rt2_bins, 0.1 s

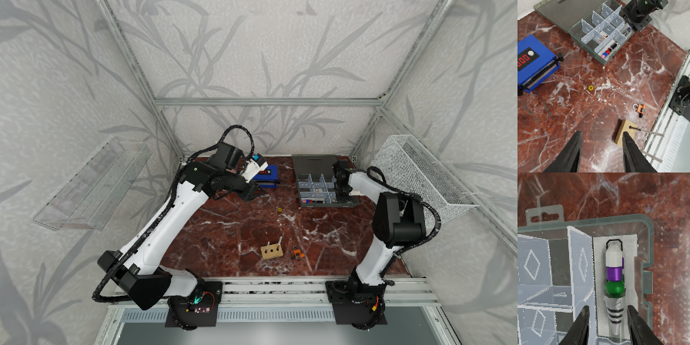R 393 -370 58, 16 -37 -92, -98 5 -19, 32. L 283 60 300, 26 -64 -72, -79 -57 23, 36. Camera -45 55 798, 63 1 -77, 0 -100 -1

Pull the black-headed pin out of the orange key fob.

0 128 129 137 126 127 129 168 128 128 128 128 128 128 154
